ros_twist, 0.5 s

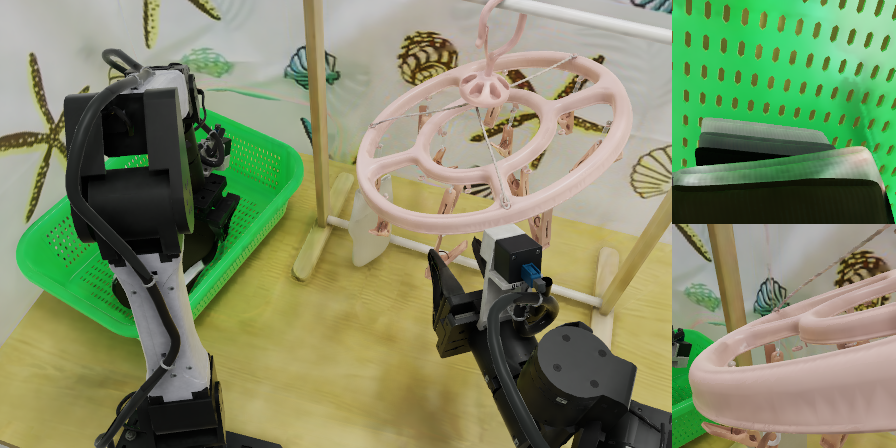R 174 -22 271, 86 50 2, 50 -86 -2, 43. L 300 351 56, -3 -1 -100, -11 -99 1, 92. Camera -222 12 780, 62 14 -77, 24 -97 1

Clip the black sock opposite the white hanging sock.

right_twist: {linear: {x: -0.050, y: -0.102, z: 0.007}, angular: {x: -0.10, y: 0.11, z: 0.14}}
right_gripper: {position: 0.044}
left_twist: {linear: {x: 0.000, y: 0.000, z: 0.000}, angular: {x: 0.00, y: 0.00, z: 0.00}}
left_gripper: {position: 0.092}
